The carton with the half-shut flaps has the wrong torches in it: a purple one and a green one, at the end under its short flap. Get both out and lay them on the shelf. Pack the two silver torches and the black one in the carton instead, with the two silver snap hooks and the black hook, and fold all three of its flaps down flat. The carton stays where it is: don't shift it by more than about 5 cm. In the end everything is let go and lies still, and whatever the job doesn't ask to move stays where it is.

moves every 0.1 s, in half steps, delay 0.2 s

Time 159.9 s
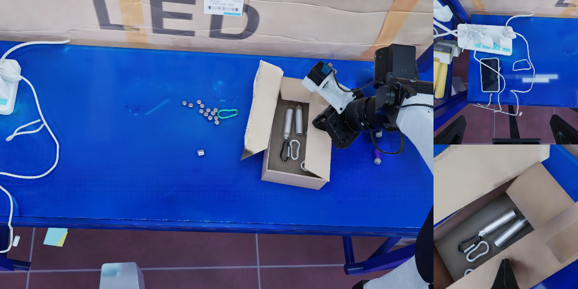C568 R563702339458587526569513571000 L408647316500589545600500499095

R507516509503500490500
R507516509503500490500
R507516509503500490500
R507516509503500490500
R503502508503504486500
R499490510503508484500
R489458511506516476500
R483426513510522475500
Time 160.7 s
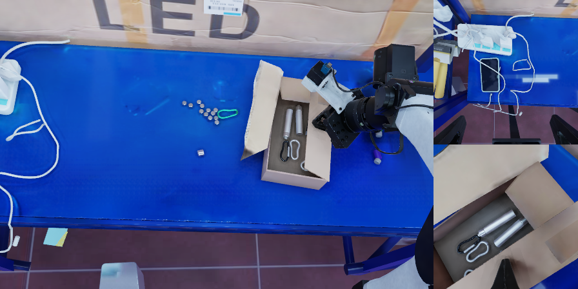C568 R563702340460588526570511570000 L408647316500589545600500499095

R473408520514530469500
R468398530516536467500
R459422537517544465500
R453448537515550463500
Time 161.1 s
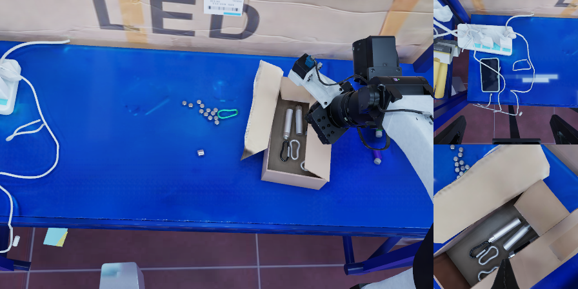C568 R555692341472591532575501566000 L408647316500589545600500499095

R478470531512544471500
R479482537512544471500
R475488544512546469500
R473486544514540471500
